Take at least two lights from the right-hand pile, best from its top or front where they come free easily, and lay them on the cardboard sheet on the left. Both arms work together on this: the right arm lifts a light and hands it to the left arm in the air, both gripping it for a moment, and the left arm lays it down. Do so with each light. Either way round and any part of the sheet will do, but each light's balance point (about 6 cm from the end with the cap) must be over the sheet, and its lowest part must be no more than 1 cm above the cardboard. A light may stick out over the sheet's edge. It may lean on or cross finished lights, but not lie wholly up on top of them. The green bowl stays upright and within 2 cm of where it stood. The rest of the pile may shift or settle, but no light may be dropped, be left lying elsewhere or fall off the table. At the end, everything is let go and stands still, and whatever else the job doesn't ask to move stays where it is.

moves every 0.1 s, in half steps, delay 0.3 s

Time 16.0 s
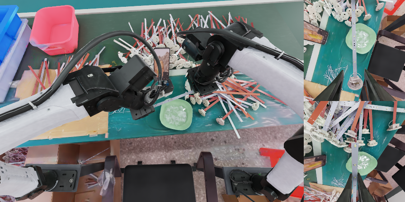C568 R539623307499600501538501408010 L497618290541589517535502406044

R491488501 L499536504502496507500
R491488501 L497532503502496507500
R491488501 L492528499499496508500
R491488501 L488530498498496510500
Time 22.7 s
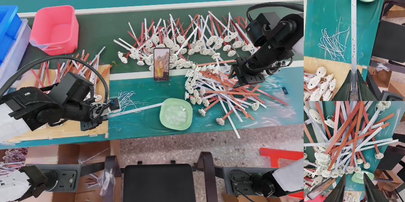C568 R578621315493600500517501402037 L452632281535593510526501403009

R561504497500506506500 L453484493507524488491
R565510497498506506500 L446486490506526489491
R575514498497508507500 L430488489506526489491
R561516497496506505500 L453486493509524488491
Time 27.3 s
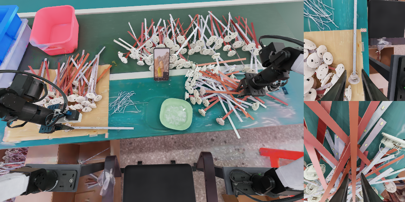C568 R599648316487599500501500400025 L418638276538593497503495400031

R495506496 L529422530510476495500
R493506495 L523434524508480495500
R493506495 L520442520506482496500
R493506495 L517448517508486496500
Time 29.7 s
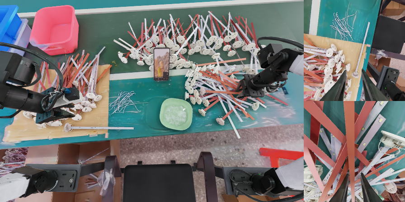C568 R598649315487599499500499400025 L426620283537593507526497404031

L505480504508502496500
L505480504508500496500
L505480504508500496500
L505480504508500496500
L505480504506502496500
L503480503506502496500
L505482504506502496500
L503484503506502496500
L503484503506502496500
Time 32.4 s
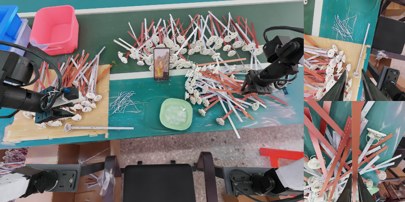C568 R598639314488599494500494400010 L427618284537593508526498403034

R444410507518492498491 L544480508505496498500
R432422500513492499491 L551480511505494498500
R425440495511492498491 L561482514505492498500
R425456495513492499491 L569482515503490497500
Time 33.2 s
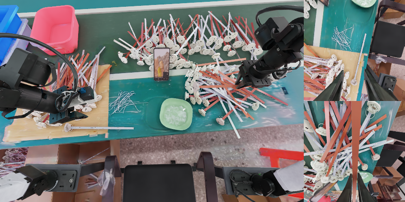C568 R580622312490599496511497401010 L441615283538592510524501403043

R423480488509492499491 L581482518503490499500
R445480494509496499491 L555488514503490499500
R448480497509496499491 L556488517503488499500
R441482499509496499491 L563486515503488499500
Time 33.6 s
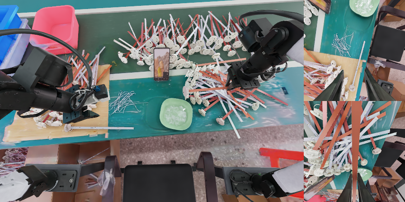C568 R570622309492600497517498401010 L452613284538592512527501404043

R422484498511492500491 L581484518503490497500
R439486503508494501491 L556490517503490499500
R440492505506496500491 L556490517503488499500
R434494505504496500491 L566488516504490500500
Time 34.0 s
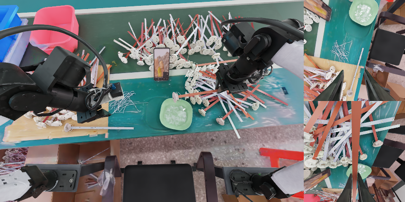C568 R560621306494600498522499403010 L462612284537592513529502404043

R419494500505492498491 L582486516505490498500
R441494499504494500491 L556492515503492499500
R445494499503496499491 L555500518503490499500
R439492498504494500491 L567504521504490500500
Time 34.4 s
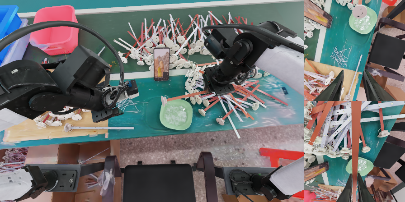C568 R548621305495600500528502404010 L473610285537592515532503405043

R420494496505492498491 L583510518504492500500
R440496495503494499491 L558510515503494499500
R460496500503498499491 L544524519503494499500
R473492505503500499491 L538530523503494497500
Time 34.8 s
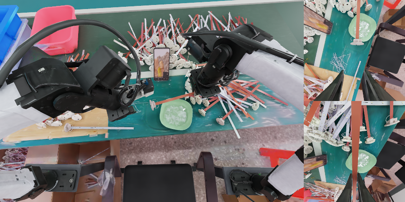C568 R537622304496600502533503406010 L483610286537591517534504406043

R474490507 L540538524503494499500
R473494503503498499491 L534540517
R476494502 L529534515
R485494505 L520520514
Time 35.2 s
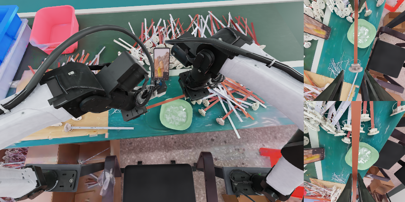C568 R530622302497600502536503407010 L491614288537591518536504407043

R493494508 L517516513
R497492507 L517516513
R498492506 L517520511
R498492506 L515524510
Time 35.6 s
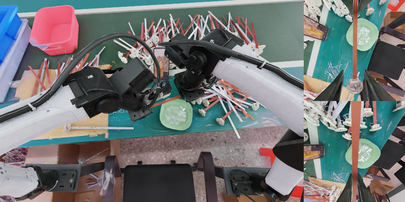C568 R527622301497600502537503407010 L494619289536591518537504407043

R498492506 L515524510
R497492507 L514526509
R498492506 L510526508
R496496505 L508520507
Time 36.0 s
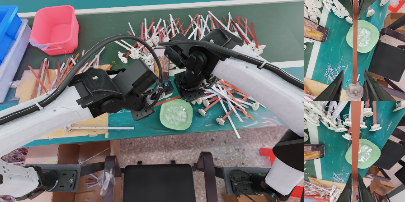C568 R527622301497600502537503407010 L496620290537591519537504407043

R498496506 L505518504
R499498504 L503518503
R499498504 L503516503
R499498504 L502516505
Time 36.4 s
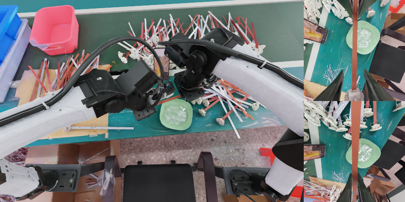C568 R527622302497600503537503407010 L497622290538591519537504407043

R499498504 L502516505
R499498504 L502516505
R499498504 L502516505
R499498504 L502516505
R499496504 L502516505
R499498504 L501514503
L501510503
L500504500
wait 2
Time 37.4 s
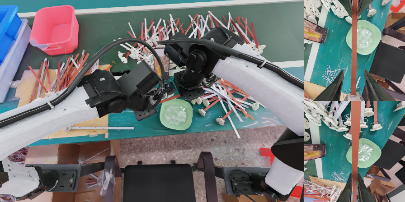C568 R526622302497600503537504407010 L498623291537591519537505407043

hold
hold
hold
hold
hold
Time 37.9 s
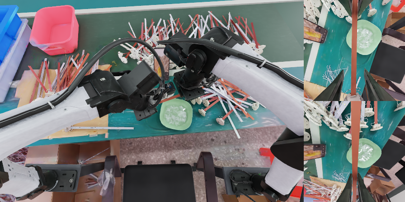C568 R526622302497600503537504407010 L498623291537591519537505407043

hold
L500502500500500500460
L500502500500500500460
L498502499500500500480
L498502499500500500491
L498502499500500500491
L498502499500500500491
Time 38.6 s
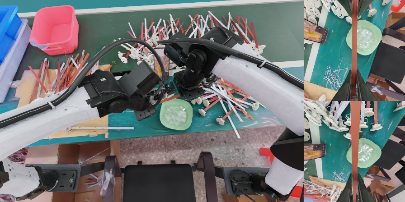C568 R526621302497600503537504407010 L498623291537591520537505407009

hold
hold
hold
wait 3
R498498499499498502528
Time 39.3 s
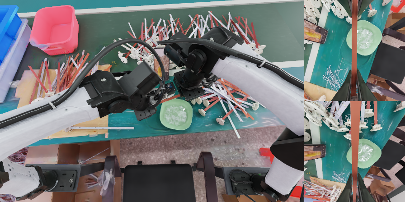C568 R526622302498600503537504407010 L498624291537591520537505407009

R499498497499498502528
R499498497499498502519
L500494500
L500494500
L500494500
R507494503 L491496496
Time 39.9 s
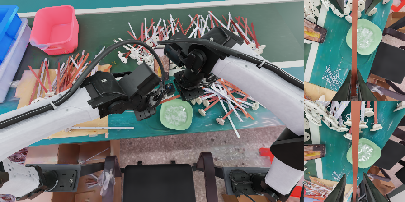C568 R526622302497600503537503407036 L498624291537591519537505407009

R516490504502500501500 L481498493
R534476513505498504500 L455496483
R554464520507500505500 L438482479504500495491
R548464514507500505500 L452466484505502491491
R552460515509498505500 L449468498505494491491
R560462516509496504500 L433482507505486493491
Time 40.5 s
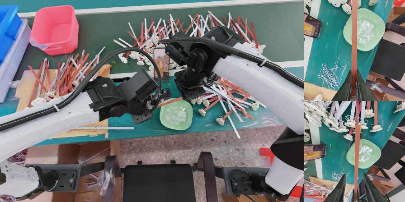C568 R528621303497600502537503407036 L493630287533593517537504407009

R570462520509496504500 L414492506501480496491
R582460526509496504500 L415488515502474494491
R584462527509496504500 L423486522503468493491
R581468524507494503500 L429488525503466493491
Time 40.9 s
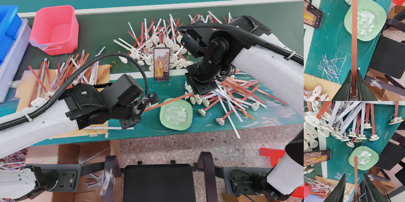C568 R537617307495600505536507407036 L483629284533593518540504408009

R568474517506494500500 L423494529502462494491
R557478513506492500500 L417494533502456494491
R540484502504492500500 L436492529504464495491
R525486496502494501500 L436492529504462495491
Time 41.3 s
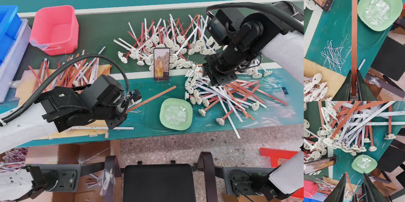C568 R550612313493599509534511407036 L470630286531593522553503415009

R514488492 L429494531501460496491
R508488490 L436492529501464496491
R507488492 L433494530503464497491
R507488492 L427498528501462496491
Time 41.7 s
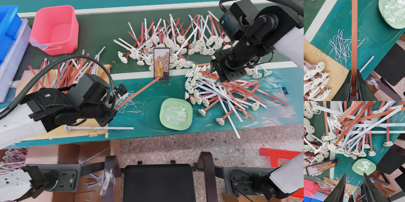C568 R555611315493599510536512408036 L459632289526593527568502427009

R509488493 L437498526503466497491
R509488493 L439508526504466495491
R509488493 L437520526504466495491
R509488493 L433526524501466496491
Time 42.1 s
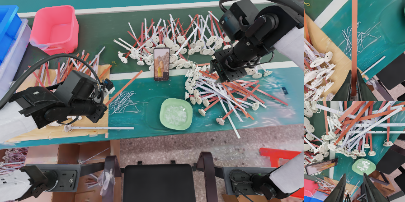C568 R555611315493599510537512408036 L448635293520594529581502441009

R509488493 L452538518503474499491
R507490492 L471544515503482499491
R505494493 L480550507502488501491
R502500494 L479552505497490501491
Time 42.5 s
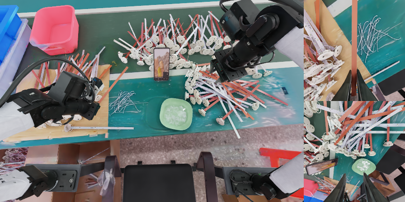C568 R555611315493599510537512408036 L439640296516593532589501455009

R501504496 L482544504497492501491
R501504496 L485534505499494502491
R501504496 L490526505
R501504496 L490522505
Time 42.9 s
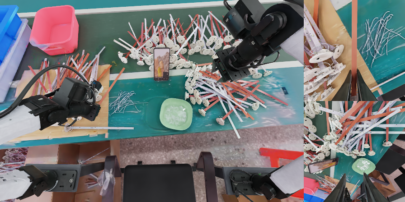C568 R556609315492599511537514408036 L437648297515593534591501459009

R501504496 L490522505
R501502496 L492520505
R501502496 L490520505
L490520505
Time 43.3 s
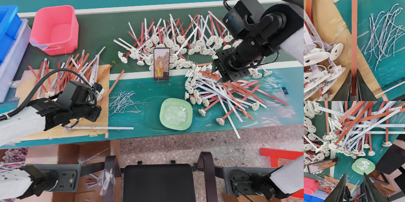C568 R556609315492599511537513408036 L437652297514593535592501460009

L492514505
L490508505
L491504507
L491504507
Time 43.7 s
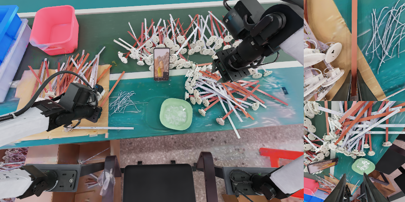C568 R556609315492599511537513408036 L436655297514593535592501460009

L492504505
L492504505
L492504505
L492504505
L492504505
L492504505
L492504505
L492504504
L493504502
L493504502
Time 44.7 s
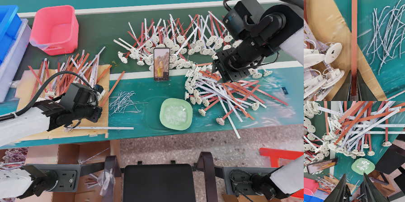C568 R556610314492599511537513408036 L436655297514593535592501460009

L493504502497498501523
L494504500497498501523
L496504500497498501517
L499504497
